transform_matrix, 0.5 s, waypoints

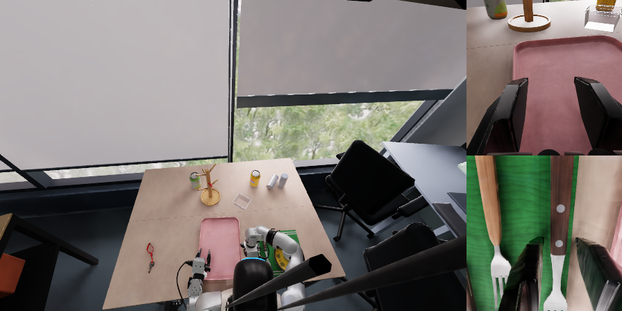R 224 -26 16, -23 -3 -97, -13 99 0, 27. L 215 197 65, 98 -7 -17, -7 -100 0, 37. Camera -44 72 1007, 70 1 -71, 5 -100 3
right matrix: -0.963 -0.134 -0.234 0.224 -0.129 0.991 -0.035 -0.026 0.237 -0.003 -0.972 0.016; gripper: 0.027
left matrix: 0.170 -0.073 0.983 0.215 -0.008 -0.997 -0.072 0.197 0.985 0.005 -0.170 0.065; gripper: 0.037

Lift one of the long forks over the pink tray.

right matrix: -0.963 -0.134 -0.235 0.224 -0.129 0.991 -0.039 -0.028 0.238 -0.007 -0.971 0.015; gripper: 0.000
left matrix: 0.170 -0.071 0.983 0.215 -0.007 -0.997 -0.071 0.198 0.985 0.005 -0.170 0.065; gripper: 0.036
